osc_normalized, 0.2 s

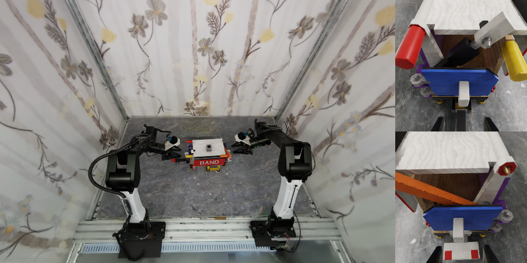R 383 -163 120, -3 86 -51, 100 4 1, 38. L 359 154 118, 5 -87 -49, -100 -7 1, 37. Camera -127 63 893, 64 -2 -77, -1 -100 1

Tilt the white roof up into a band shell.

[0.000, -0.003, -0.001, 0.000, 0.000, 0.000, 0.20, 0.000, 0.000, 0.000, 0.000, 0.000, 0.000, 0.20]
